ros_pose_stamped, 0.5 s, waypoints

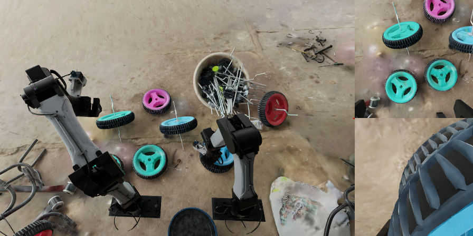R 249 -126 87, 0 -1 -100, 73 -68 1, 42. L 283 381 514, 47 -1 -88, -2 -100 0, 95. Camera -116 30 1089, 54 2 -84, 3 -100 -1
right_pose: {position: {x: 0.2495, y: -0.1255, z: 0.0867}, orientation: {x: 0.918, y: 0.398, z: 0.000, w: 0.004}}
right_gripper: {position: 0.0419}
left_pose: {position: {x: 0.2826, y: 0.3809, z: 0.5144}, orientation: {x: 0.970, y: -0.008, z: 0.244, w: 0.002}}
left_gripper: {position: 0.0946}

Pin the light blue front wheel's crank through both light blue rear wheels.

right_pose: {position: {x: 0.2508, y: -0.1266, z: 0.0975}, orientation: {x: 0.918, y: 0.397, z: -0.001, w: 0.004}}
right_gripper: {position: 0.0577}
left_pose: {position: {x: 0.2826, y: 0.3808, z: 0.5144}, orientation: {x: 0.970, y: -0.008, z: 0.244, w: 0.002}}
